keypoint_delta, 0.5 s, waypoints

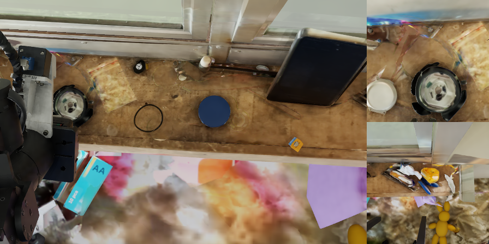R 382 407 8, 3 88 46, 100 1 -7, 93. L -156 686 78, 7 89 46, 99 -1 -12, 12. Camera 726, 1 99 11, 100 -1 0

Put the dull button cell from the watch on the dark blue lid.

R500500500 L516497509496493513505492512
